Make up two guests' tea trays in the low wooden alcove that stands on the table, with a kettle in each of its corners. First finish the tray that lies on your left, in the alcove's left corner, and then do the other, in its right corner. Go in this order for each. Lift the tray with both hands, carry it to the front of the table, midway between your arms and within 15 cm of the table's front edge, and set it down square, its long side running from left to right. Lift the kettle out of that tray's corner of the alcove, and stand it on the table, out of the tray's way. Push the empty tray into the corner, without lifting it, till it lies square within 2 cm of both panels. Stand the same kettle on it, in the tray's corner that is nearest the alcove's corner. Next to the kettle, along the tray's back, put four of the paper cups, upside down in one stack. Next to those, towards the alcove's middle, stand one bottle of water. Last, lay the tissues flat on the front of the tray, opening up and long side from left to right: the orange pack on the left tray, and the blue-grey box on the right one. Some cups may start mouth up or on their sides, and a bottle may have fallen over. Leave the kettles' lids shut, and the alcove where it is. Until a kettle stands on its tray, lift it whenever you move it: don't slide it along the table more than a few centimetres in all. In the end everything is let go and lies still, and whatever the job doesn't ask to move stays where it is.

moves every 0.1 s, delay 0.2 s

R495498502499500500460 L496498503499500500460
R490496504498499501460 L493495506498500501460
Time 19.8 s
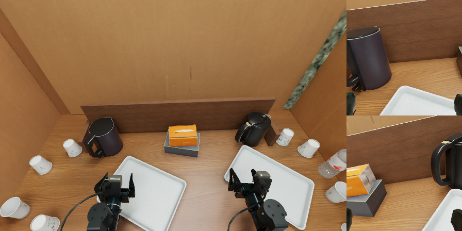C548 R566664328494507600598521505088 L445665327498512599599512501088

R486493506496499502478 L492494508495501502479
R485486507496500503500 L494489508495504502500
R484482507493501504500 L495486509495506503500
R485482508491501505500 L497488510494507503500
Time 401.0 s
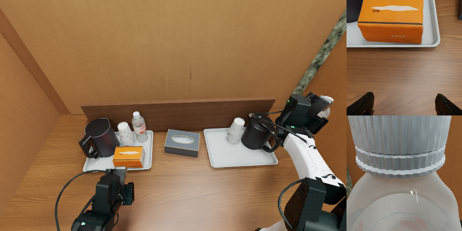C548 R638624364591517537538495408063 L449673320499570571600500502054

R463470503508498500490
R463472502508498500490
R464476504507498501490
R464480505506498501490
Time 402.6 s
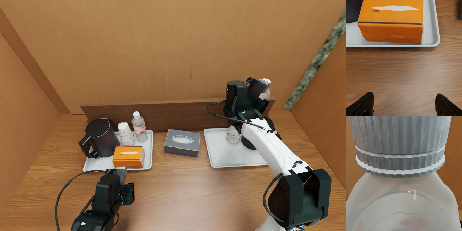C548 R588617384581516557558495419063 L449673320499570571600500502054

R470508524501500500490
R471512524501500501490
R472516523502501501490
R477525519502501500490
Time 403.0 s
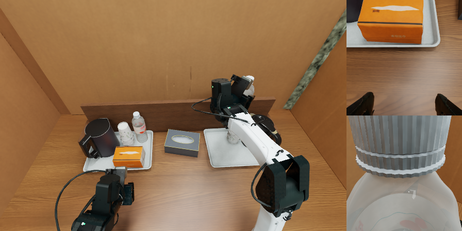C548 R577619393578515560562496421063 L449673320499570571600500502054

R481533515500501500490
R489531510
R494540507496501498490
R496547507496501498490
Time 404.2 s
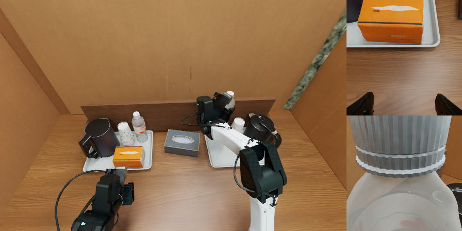C548 R566646401575514565566501424063 L449673320499570571600500502054

R503542498494499498490
R503537498495500498490
R503537498495500498490
R504537498493500498490
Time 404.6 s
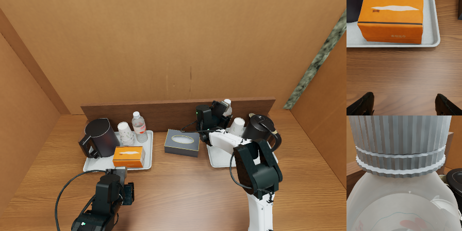C548 R566656401574514566567499426063 L449673320499570571600500502054

R504535497493500498490
R504529498494500498490
R503526499496500499490
R503527500497500499490
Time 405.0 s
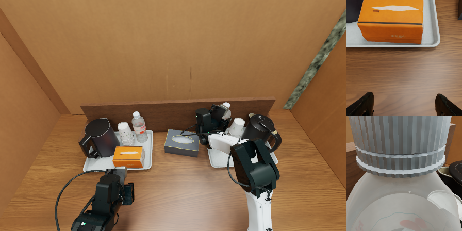C548 R566662401573515566567498426063 L449673320499570571600500502054

R503529500497500499490
R503531500496500499490
R503530499495500498490
R503526499495500498490
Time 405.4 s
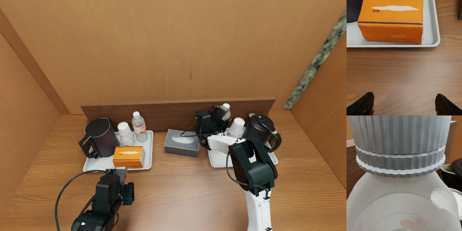C548 R566664401573513567567502426063 L449673320499570571600500502054

R503523498494501498490
R504521498494501499490
R504520498495501499490
R504518498496501499490
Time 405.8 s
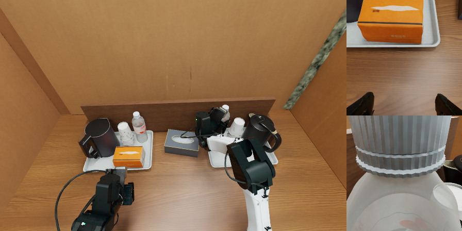C548 R566666402573513567567501426063 L449673320499570571600500502054

R504517498496501499490
R503516498496500499490
R502511498
R501507498
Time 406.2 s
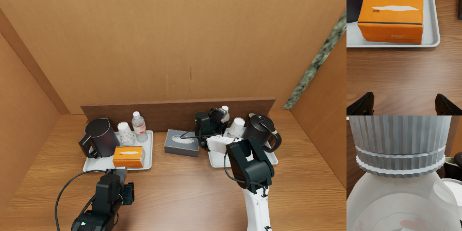C548 R566668402573514567567499426063 L449673320499570571600500502054

R500503499
hold
hold
hold
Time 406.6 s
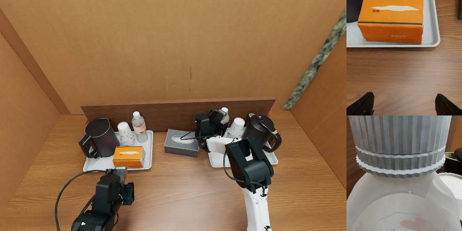C548 R566670401573515566567497426063 L449673320499570571600500502054

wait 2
R506508500
R510514500499501500490
R513518500498501499490
R512514501
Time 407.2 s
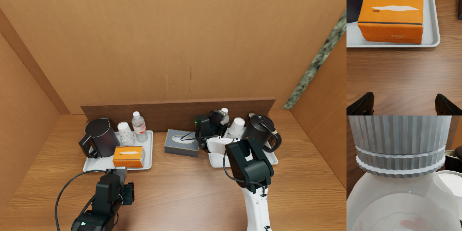C548 R566671401573515567568497427063 L449673320499570571600500502054

R508512501
R504513501
R503515500
R503515499497500498490
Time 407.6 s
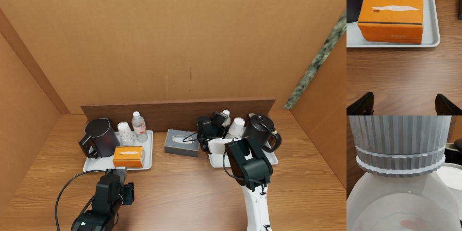C548 R569675401574515566567498426063 L449673320499570571600500502054

R499510500497500499490
R496505501498499499490
R496504501
R498505501
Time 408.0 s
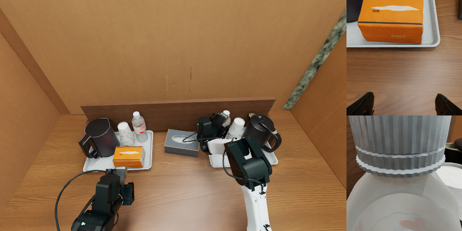C548 R569675401574514566567500426063 L449673320499570571600500502054

R499505501498500499527
R499505501498500499527
R499505501498500499516
R498505502
R498505502
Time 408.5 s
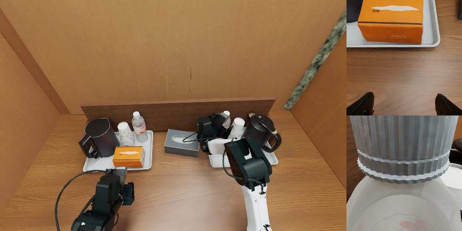C548 R569675401574514566566500425087 L449673320499570571600500502054

R498505502
R498506501
R499506501
R499506501
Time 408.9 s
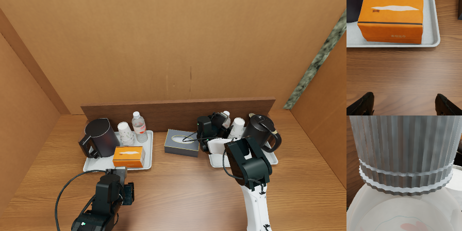C548 R569674401574514566566500425087 L449673320499570571600500502054

R499504501
R499502500
hold
hold
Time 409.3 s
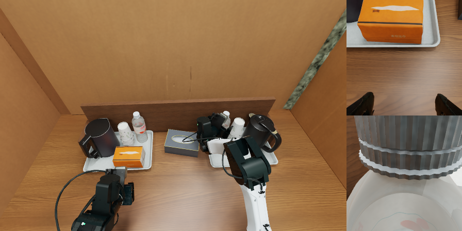C548 R569676401574515565566498425087 L449673320499570571600500502054

hold
R489494491 L505499511500500501460
R479488481501499500500 L510498523500501502460
R473485474 L512498532501502505467
R476482469504500502500 L512494536503503508485
